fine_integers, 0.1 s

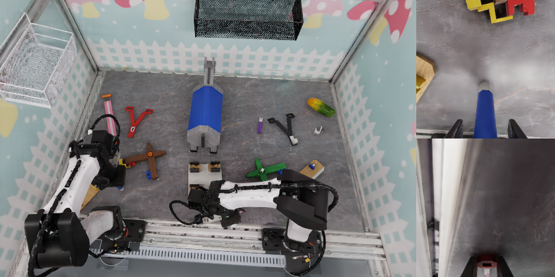R 77 -97 15, 9 -27 -96, 95 31 0, 19. L 144 319 70, 0 0 -100, 9 -100 0, 41. Camera -145 -12 944, 49 2 -87, 6 -100 1
7681,-9746,1527,17039,23406,-2474,1901,14414,31903,6994,-31360,-1480,-22,4104

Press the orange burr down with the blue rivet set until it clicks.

7680,-9749,1528,17058,23411,-2450,0,14619,31808,6874,-31308,-1382,-21,3964
